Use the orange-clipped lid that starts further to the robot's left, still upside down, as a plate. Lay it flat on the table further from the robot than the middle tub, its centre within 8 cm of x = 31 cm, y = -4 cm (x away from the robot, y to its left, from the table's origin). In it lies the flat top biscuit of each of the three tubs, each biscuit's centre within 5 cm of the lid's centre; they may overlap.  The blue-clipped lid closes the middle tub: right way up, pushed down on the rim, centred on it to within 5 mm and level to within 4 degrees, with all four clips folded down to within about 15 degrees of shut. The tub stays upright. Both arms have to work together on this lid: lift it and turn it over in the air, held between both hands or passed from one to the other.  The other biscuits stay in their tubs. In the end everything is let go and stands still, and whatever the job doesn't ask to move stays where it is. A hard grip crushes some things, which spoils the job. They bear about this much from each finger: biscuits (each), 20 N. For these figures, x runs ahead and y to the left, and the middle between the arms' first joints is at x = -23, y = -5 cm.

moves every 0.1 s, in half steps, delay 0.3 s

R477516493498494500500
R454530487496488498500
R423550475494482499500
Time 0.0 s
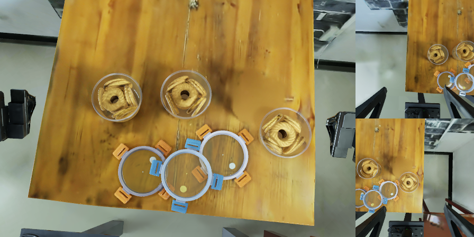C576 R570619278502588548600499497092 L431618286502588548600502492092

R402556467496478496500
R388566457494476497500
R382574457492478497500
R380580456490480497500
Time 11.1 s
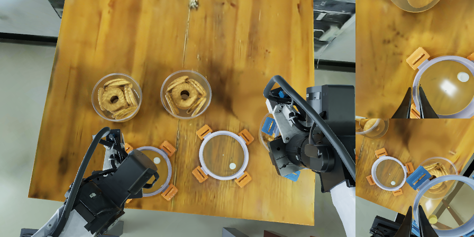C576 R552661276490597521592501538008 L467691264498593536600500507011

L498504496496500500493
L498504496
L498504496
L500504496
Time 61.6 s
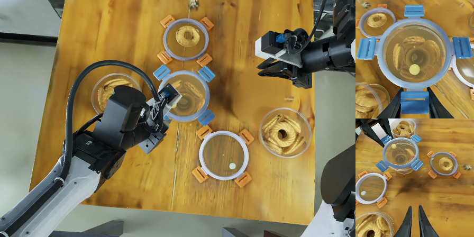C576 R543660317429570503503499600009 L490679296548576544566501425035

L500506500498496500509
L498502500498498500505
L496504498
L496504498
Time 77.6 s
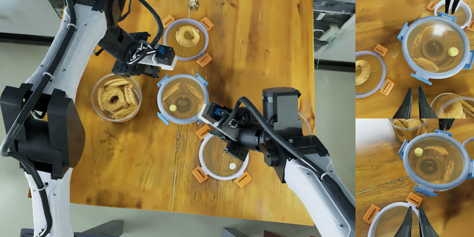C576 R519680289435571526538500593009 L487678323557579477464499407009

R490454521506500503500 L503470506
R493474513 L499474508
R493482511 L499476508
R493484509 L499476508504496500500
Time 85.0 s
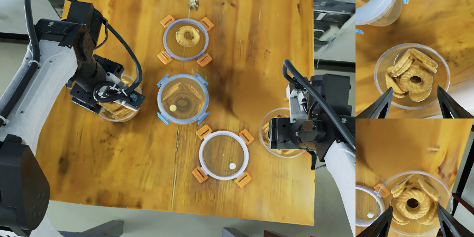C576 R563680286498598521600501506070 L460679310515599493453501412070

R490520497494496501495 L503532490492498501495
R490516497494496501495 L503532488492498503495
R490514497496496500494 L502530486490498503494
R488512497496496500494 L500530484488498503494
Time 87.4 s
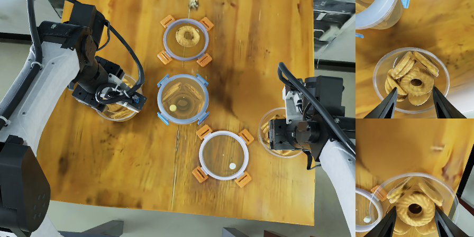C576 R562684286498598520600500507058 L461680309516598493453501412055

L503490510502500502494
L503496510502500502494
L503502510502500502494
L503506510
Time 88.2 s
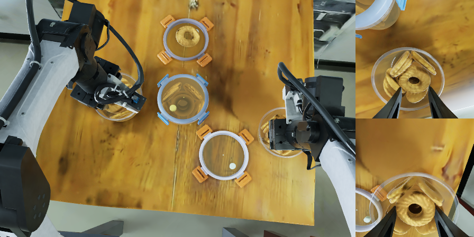C576 R562684286498598520600500507058 L460678308515598491453499412041

L502518496
L502516498
L502516496
L502516496
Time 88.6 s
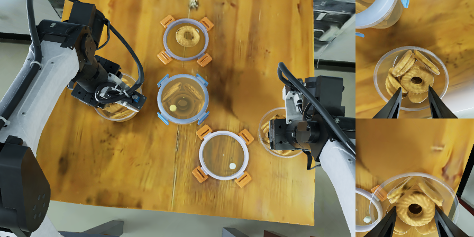C576 R562684286498598520600500507058 L460679309515599493453501412041

L502514496
L502514498
L502512498
L502508498
hold
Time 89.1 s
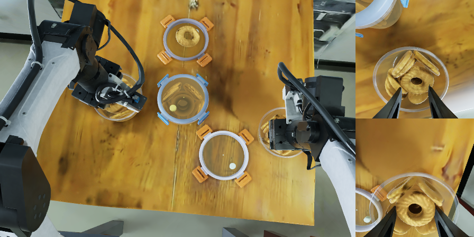C576 R562684286498598520600500507058 L460679309515599492453500412041

hold
hold
hold
L500502496505506507505
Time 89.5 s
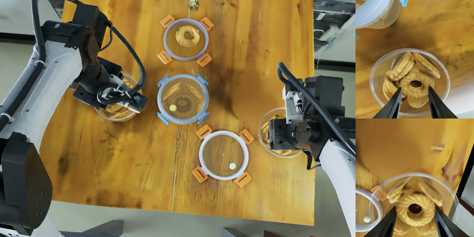C576 R562684286498598520600500507058 L461681309514599491453499412041

L501502490508510517505
L501498490508510515515
L499498490505506509513
L495498493502502504519
L496492498502500502513
L496490500504500502506
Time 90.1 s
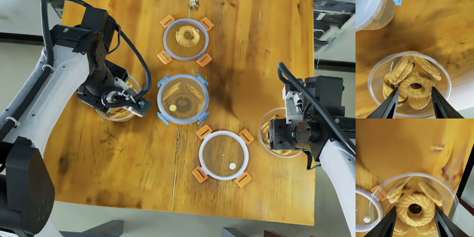C576 R562684286498598520600500507058 L461682308508599493449498414054

L498488502
L498494500
L498500502
L498502500
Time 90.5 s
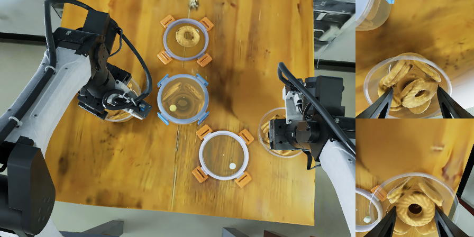C576 R562684286498598520600500507058 L461683307507599493449497414070

L498504500
hold
L500498502
L500496502
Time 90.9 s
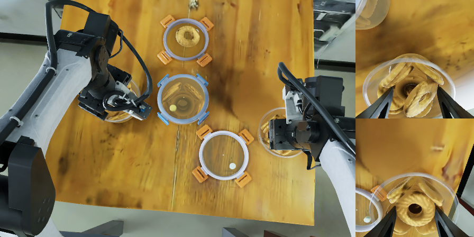C576 R562684286498598520600500507058 L461684307506600493449498414070

L500496502
L500496502
L500496502
L500496502
L500496502
L500496502
L500496502
L500496500
L500496500
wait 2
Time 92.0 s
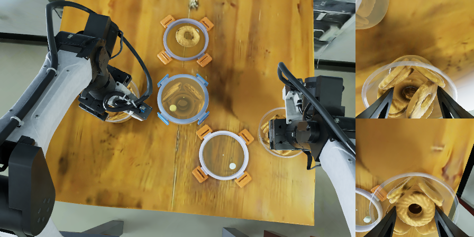C576 R562684286498598520600500507058 L461684307506600494449498414070

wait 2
L498496498500500498506
L494492499500500498506
L494488497
L493488493
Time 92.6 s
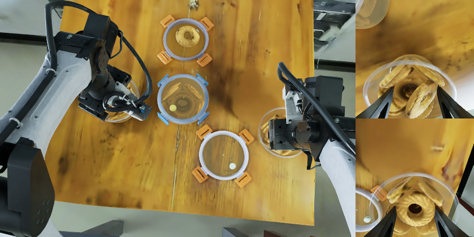C576 R562684286498598520600500507058 L461684307506600495449498414071

L495490495
L497492494
L497496494
L497498494
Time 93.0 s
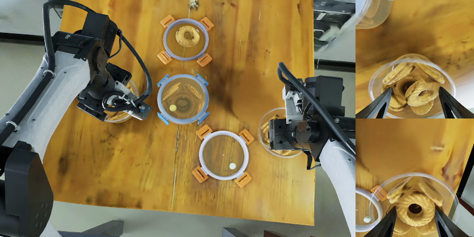C576 R562684286498598520600500507058 L461682308507600496449500414075

L498498496
L498498496
L498498496
hold
hold
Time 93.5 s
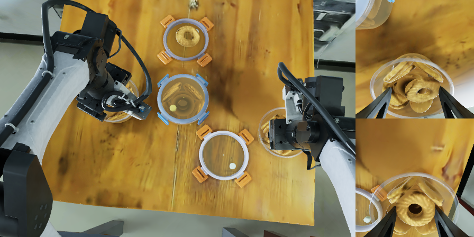C576 R562684286498598520600500507058 L461682307507600496449500414075

hold
hold
hold
hold
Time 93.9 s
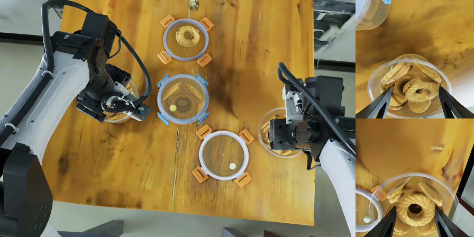C576 R562684286498598520600500507058 L461682307506600495449499414075

L500498504
L500498504
L500498504
L500498504
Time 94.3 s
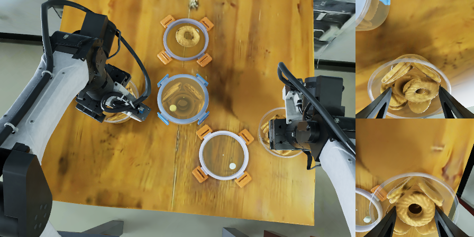C576 R562684286498598520600500507058 L461682307507600495449499414075

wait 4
L500494500
L500486500
L500482502500500500495
L500480504500500500495
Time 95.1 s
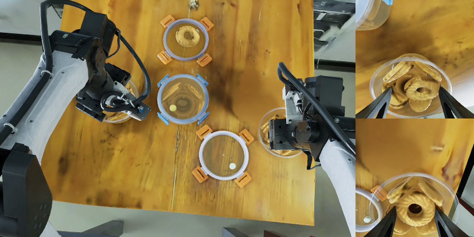C576 R562684286498598520600500507058 L461681307507600495449499414075

L499484506500506500494
L499490508502512500494
L497498510500510500494
L497504510498508502494
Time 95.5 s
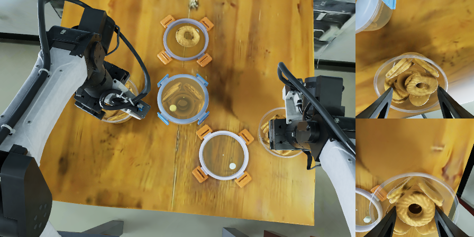C576 R562684286498598520600500507058 L461678307507600494449499414070

L497510508498504502494
L498520502496502502494
L498530498494500503494
L498532496494500503494
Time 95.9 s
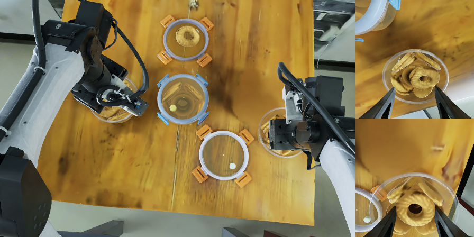C576 R562684286498598520600500507058 L461675309507600497445501417062

L497536494494500503494
L497538494494500503494
L495538491492500503494
L494538487490500503494
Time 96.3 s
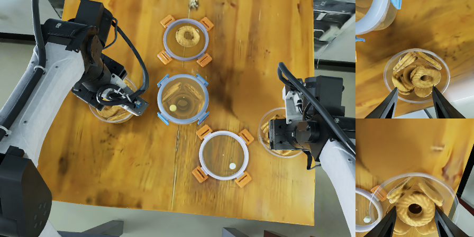C576 R562684286498598520600500507058 L461675310508600497445502417053

L494538485490500503494
L496538484490500503494
L496538484490500503494
L496536484490500503494
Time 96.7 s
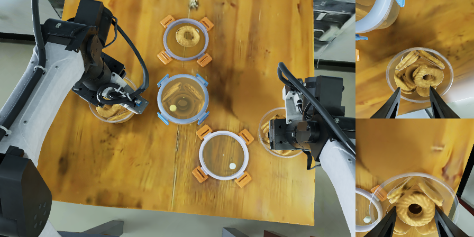C576 R562684286498598520600500507058 L461675311508600498445503417044

L496530486490500503494
L497516494494500503494
L498506498
hold
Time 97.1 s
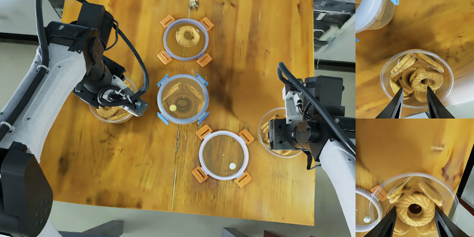C576 R562684286498598520600500507058 L460679309507600495445500417035

hold
hold
L502504500
L504508500
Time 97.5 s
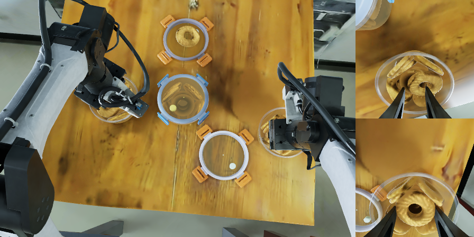C576 R562684286498598520600500507058 L460680309507600494445499417031

L506512499
L504514500
L502514498
L502512498
L502514498
L502514498
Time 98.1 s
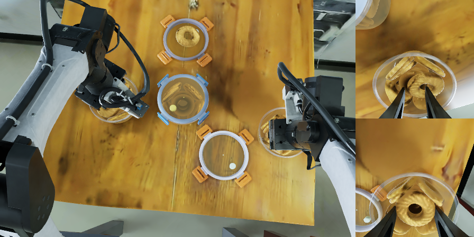C576 R562684286498598520600500507058 L460681309507600494445499417031

L502514498
L502514498
L502512498
L502512498
L502514498
L502512498
L502512498
L502512498
L500510500
L498506502
L502506504
L509506507
L511506511
L512504515
L512504517
L512504517
L512504517
L514504515
